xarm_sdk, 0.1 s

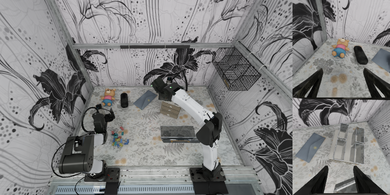R 426 -101 249, 63 -28 -73, -27 -95 13, 60. L 380 348 140, 95 15 -26, 18 -98 8, 92. Camera -123 51 882, 64 0 -76, -1 -100 0
right.set_servo_cartesian([426.1, -101.2, 248.8, 169.9, -42.4, -9.2])
right.set_gripper_position(551)
left.set_servo_cartesian([379.7, 347.8, 140.3, 164.0, -74.0, 25.9])
left.set_gripper_position(850)

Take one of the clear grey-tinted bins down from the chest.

right.set_servo_cartesian([444.0, -103.5, 241.5, 181.3, -45.3, -27.4])
right.set_gripper_position(555)
